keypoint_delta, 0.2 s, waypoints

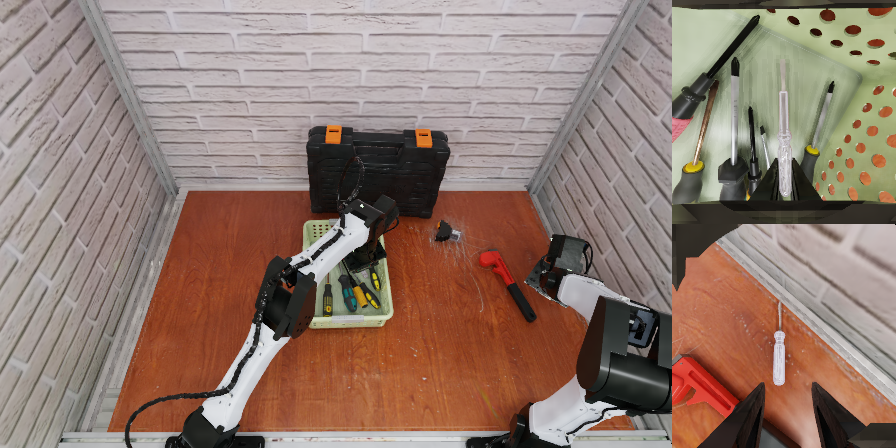R 538 828 492, 44 77 46, 73 -1 -68, 46. L 68 853 556, 0 99 16, 91 -7 40, 13. Camera 891, 0 77 64, 100 0 0

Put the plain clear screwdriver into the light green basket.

R501506500495499506502500500 L499500502486501497509499507
